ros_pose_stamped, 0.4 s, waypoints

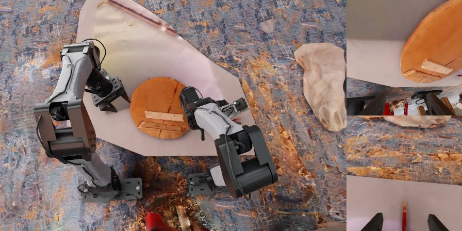R 214 -256 67, 20 -80 -56, -97 -25 2, 55. L 274 131 101, -24 -39 -89, 43 -86 26, 54. Camera -46 -31 913, 31 -1 -95, -7 -100 -1
right_pose: {position: {x: 0.2136, y: -0.2563, z: 0.0670}, orientation: {x: 0.703, y: -0.535, z: 0.366, w: 0.293}}
right_gripper: {position: 0.0553}
left_pose: {position: {x: 0.2738, y: 0.1310, z: 0.1005}, orientation: {x: 0.952, y: 0.198, z: -0.163, w: 0.168}}
left_gripper: {position: 0.0536}

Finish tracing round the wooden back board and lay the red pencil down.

right_pose: {position: {x: 0.2138, y: -0.2602, z: 0.0902}, orientation: {x: 0.693, y: -0.534, z: 0.382, w: 0.298}}
left_pose: {position: {x: 0.2625, y: 0.1365, z: 0.1140}, orientation: {x: 0.953, y: 0.198, z: -0.163, w: 0.160}}
left_gripper: {position: 0.0542}
